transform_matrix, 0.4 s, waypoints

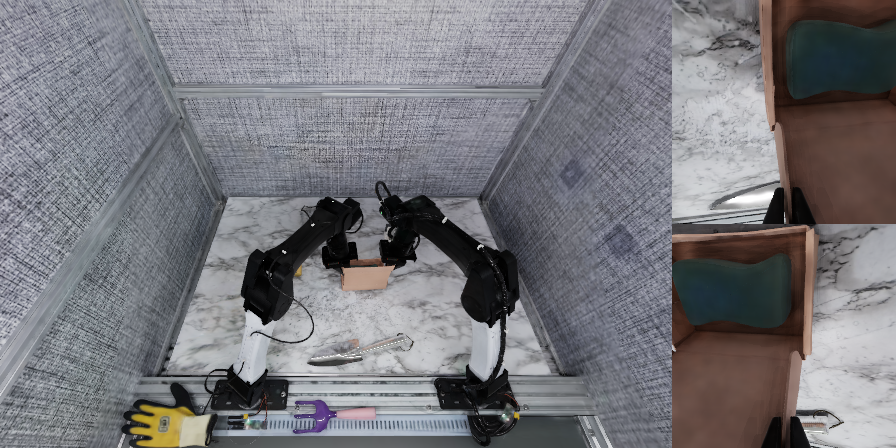R 318 -92 130, -13 18 -97, 0 -98 -19, 6. L 310 47 127, -15 -17 -97, 7 -98 16, 5. Camera -124 72 881, 64 0 -77, 0 -100 0
right matrix: 0.992 -0.002 -0.127 0.318 0.022 -0.983 0.185 -0.092 -0.125 -0.186 -0.975 0.130; gripper: 0.006
left matrix: 0.986 0.072 -0.151 0.310 0.046 -0.985 -0.167 0.047 -0.161 0.158 -0.974 0.127; gripper: 0.005

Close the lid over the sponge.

right matrix: 0.991 -0.001 -0.131 0.317 0.023 -0.984 0.179 -0.093 -0.129 -0.180 -0.975 0.127; gripper: 0.003
left matrix: 0.988 -0.059 -0.140 0.312 -0.081 -0.984 -0.157 0.045 -0.129 0.167 -0.978 0.130; gripper: 0.004
